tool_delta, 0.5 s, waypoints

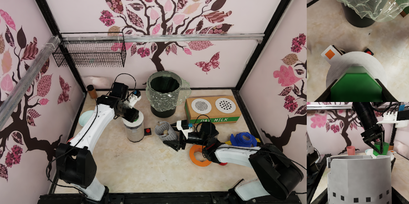R 55 682 379, -99 2 16, 16 1 99, 76. L -115 692 503, 29 87 40, 82 0 -58, 56. Camera 905, -1 76 65, 100 1 0

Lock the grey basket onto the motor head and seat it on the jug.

R500500500500500500459 L551638351480516447459
